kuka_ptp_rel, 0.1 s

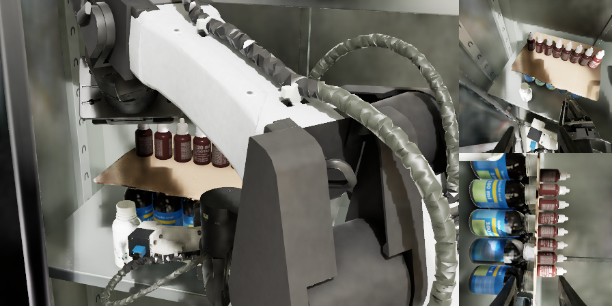R joints 58 119 44 73 34 -90, 339 231 110, 91 40 -4, 3 3 100, 41. L joints 48 51 63 -48 22 15, 226 284 291, 78 31 -55, 37 -93 0, 41. Camera -403 -21 526, 88 28 -39, 30 -95 0

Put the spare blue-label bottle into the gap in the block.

R: PTP_REL {A1 0.32, A2 -0.41, A3 -0.55, A4 -0.32, A5 0.23, A6 0.03}
R: GRIP(41.5)
L: GRIP(40.7)
